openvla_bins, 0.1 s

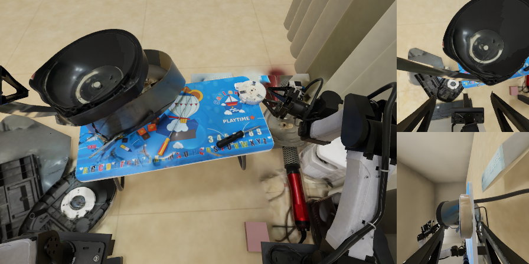R 251 -132 713, -85 -46 25, 0 48 88, 61. L -371 -74 360, 3 -1 100, 100 2 -3, 92. Camera 587, 0 -47 -88

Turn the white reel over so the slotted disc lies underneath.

128 128 128 128 129 128 147 128 128 128 128 128 128 255
